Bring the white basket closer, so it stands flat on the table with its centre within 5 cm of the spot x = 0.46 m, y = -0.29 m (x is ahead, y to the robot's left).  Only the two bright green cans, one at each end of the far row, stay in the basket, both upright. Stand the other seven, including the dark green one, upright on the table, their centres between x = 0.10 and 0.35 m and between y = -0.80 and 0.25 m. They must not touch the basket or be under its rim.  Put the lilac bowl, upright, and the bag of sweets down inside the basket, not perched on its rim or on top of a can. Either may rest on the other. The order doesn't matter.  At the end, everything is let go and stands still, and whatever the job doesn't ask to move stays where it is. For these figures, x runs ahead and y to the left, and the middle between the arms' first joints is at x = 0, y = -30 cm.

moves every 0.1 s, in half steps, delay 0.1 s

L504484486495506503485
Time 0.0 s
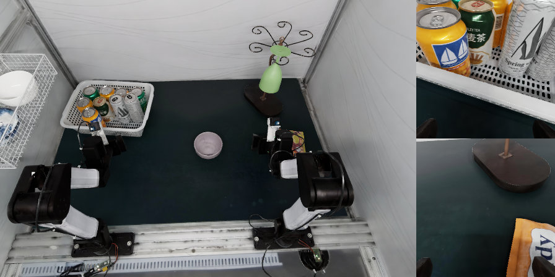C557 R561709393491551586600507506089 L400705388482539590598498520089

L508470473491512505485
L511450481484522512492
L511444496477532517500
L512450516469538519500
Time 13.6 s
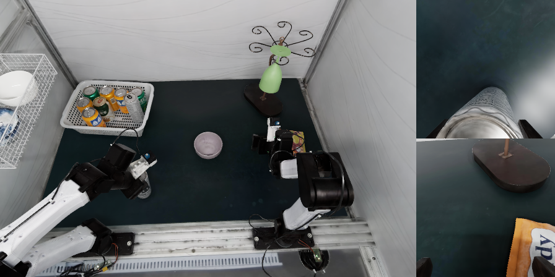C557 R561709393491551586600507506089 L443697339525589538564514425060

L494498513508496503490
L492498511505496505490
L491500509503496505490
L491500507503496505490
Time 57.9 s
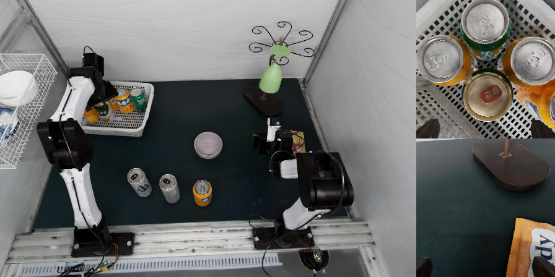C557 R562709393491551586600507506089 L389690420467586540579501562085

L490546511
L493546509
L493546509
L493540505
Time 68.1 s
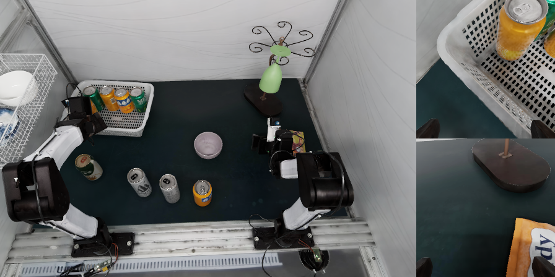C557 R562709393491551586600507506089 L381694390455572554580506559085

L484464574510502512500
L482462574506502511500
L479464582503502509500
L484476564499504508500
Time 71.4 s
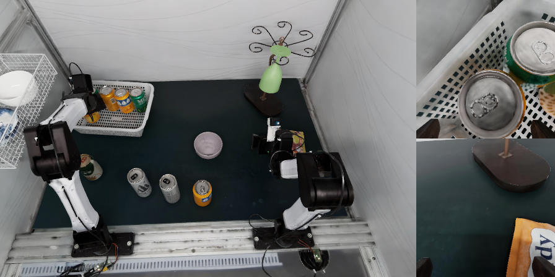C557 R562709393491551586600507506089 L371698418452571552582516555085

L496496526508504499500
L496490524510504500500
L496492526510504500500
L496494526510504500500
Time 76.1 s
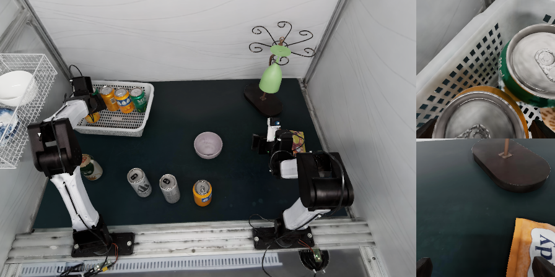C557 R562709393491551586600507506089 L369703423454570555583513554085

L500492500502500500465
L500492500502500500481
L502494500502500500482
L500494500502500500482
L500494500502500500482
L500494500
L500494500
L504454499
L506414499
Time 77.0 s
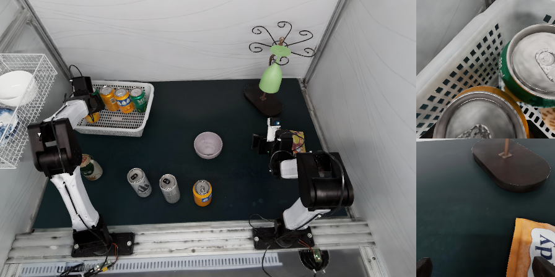C557 R562709393491551586600507506089 L369703423454570555583513553069

L528378490502502502490
L545344485508504503490
L536362487512502504490
L556354480516504504490
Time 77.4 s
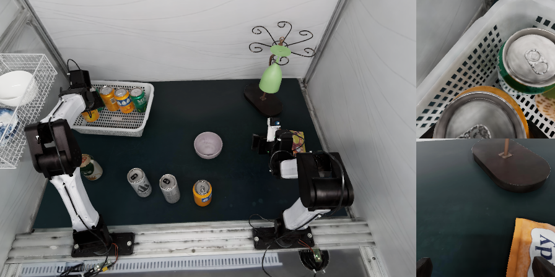C557 R562709393491551586600507506089 L373693420457574552585515550069

L565356474516502504490
L578360451514504504490
L584358438515504506490
L570374428517502507490
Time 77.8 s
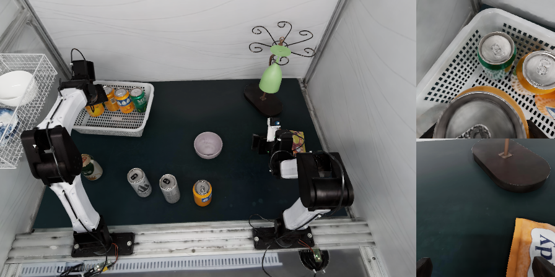C557 R562709393491551586600507506089 L384681417460574555588514545069

L551402419515498506490
L538436415509494507490
L517464440505492507490
L513472439507492507490
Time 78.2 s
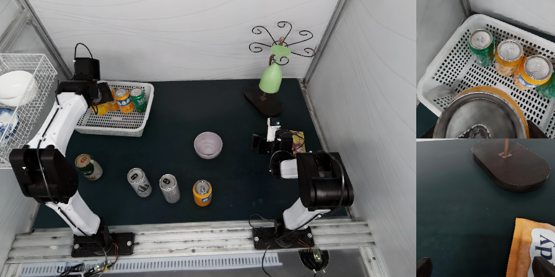C557 R562709393491551586600507506089 L396668404463571559590512541069

L520472434509494505490
L529468419511496506490
L519456444515496506490
L515458444517496507490
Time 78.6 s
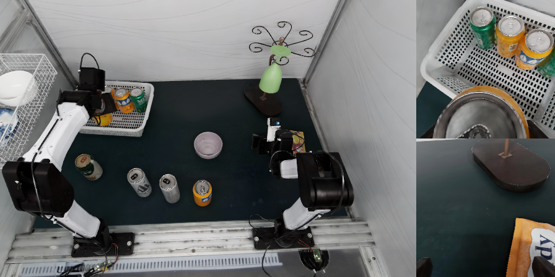C557 R562709393491551586600507506089 L400670395464573558591513539069

L513470439515494506490
L520482422513496506490
L515476446513496506490
L509482445515494506490
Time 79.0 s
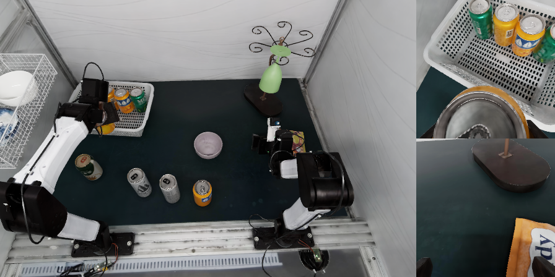C557 R562709393491551586600507506089 L406669383467572561593513536069

L503492442515492506490
L508506424513494506490
L504494448514494504490
L497496453514494504490
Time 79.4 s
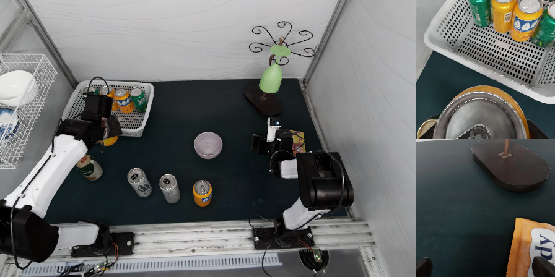C557 R562709393491551586600507506089 L409672374467571562593513534069

L492508450513494506490
L494528434513496506490
L495514455513496506490
L492510462516494504490
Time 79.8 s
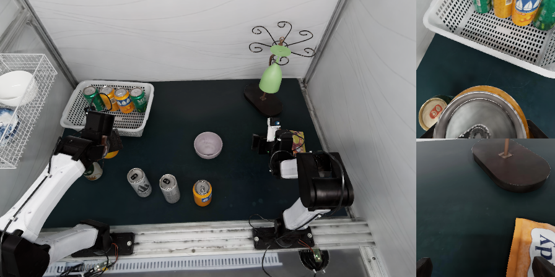C557 R562709393491551586600507506089 L410677363469572562594513532069

L492512462517494505490
L490530446515496506490
L490518460513494506490
L487516464513494506490
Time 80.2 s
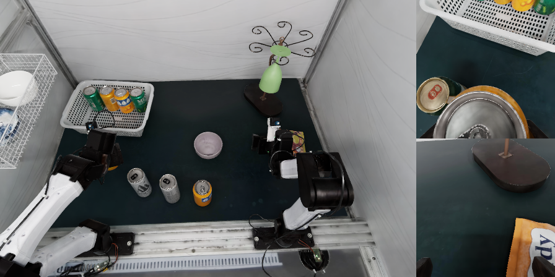C557 R562709393491551586600507506089 L411683355471571565595512530069

L488524462513492506490
L488540446513494506490
L488524462511494506490
L484526471511492506490
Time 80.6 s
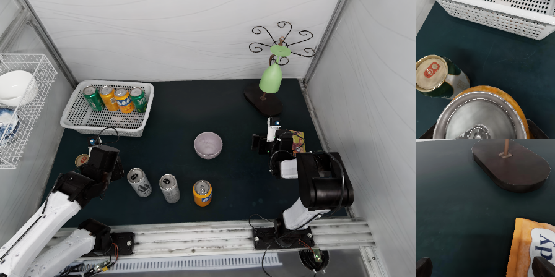C557 R562709393491551586600507506089 L412690347473570567596511527069

L483528481511490506490
L485536479511492506490
L486528484511492506490
L486516496513490506490
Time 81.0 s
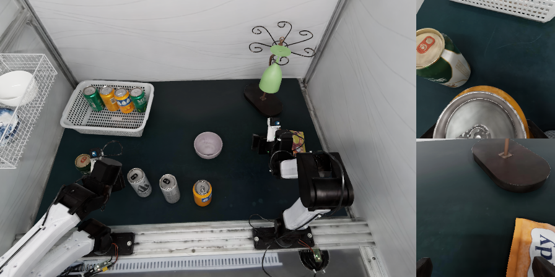C557 R562709393491551586600507506089 L411698341474570566596512526069

L485510506513490506490
L484508510513488506490
L486504512516490504490
L486502512516490504490
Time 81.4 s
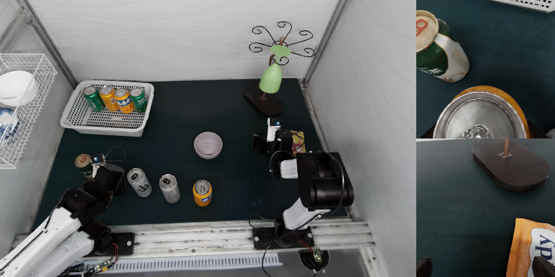C557 R562709393491551586600507506089 L411702340473570566596512526069

L486502510515490506490
L486502510513490506490
L486498510513490506490
L488494512513492506490
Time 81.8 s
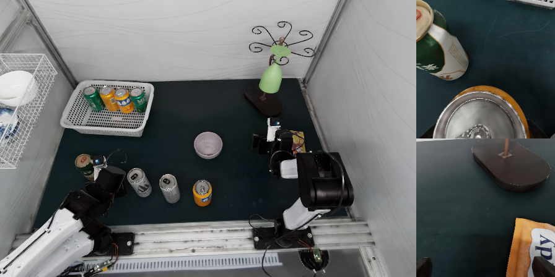C557 R562709393491551586600507506089 L411705340473570566596512527069

L488492510513492506490
L488490510514492504490
L488490510511492506490
L488490510511492506490
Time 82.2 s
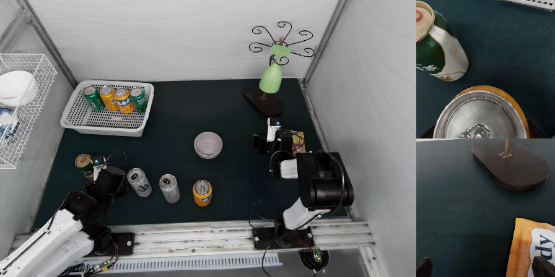C557 R562709393491551586600507506089 L411705340473569567596511527069

L488490510511492506490
L488490510511492506490
L488490510511492506490
L488490510511492506490
L489490508509492505490
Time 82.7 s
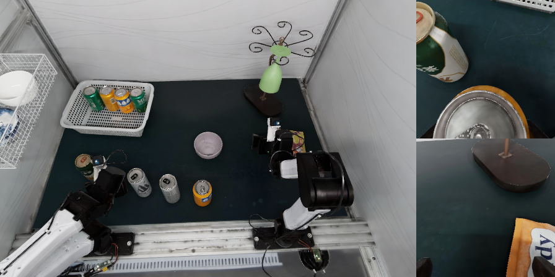C557 R562709393491551586600507506089 L411705341472567568595511528069

L491492507508494503490
L491494503506496503490
L493494503506496503490
L491494503503496505490
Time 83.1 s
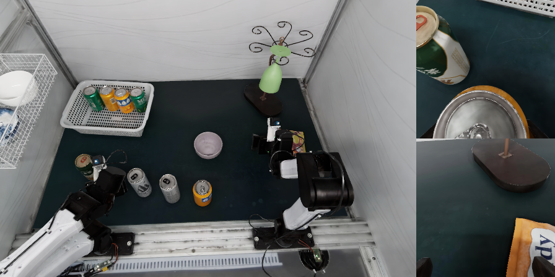C557 R562709393491551586600507506089 L411704341471567569595511529069

L491494503503496505490
L493492503506496503490
L493492503506496503490
L493492503506496503490
L493492503503496505490
L493492503503496505490
L493494503
L495494503
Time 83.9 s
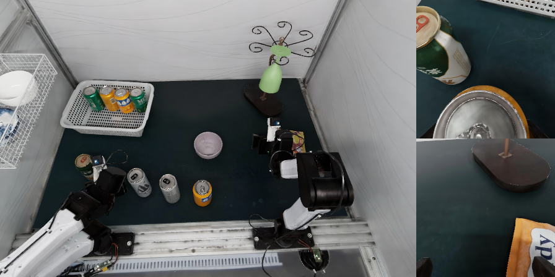C557 R562709393491551586600507506089 L410704341470566569595511530068

L496492501
L496494501
L498496502504498503518
L498498500504498503518
L498498500504498503515
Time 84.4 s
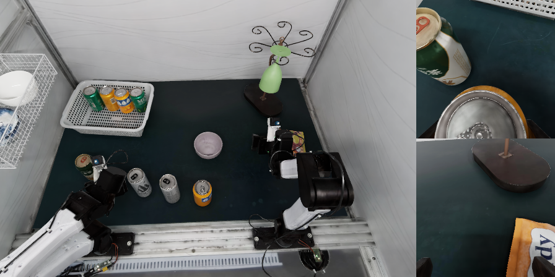C557 R562709393491551586600507506089 L410703342470564571594510531085

L497508493
L502476472491500503500
L507444455490502502500
L523406453488504500500
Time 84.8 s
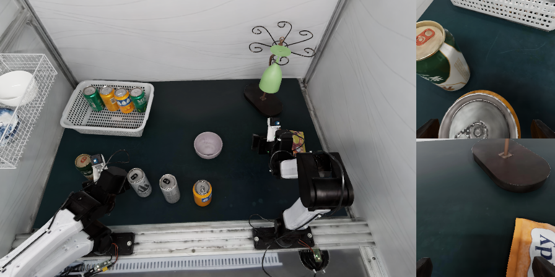C557 R562709393491551586600507506089 L412700342470562573595509531085

L525394457484502501500
L528430476477504505500
L530466492472506508500
L534488505470510508500
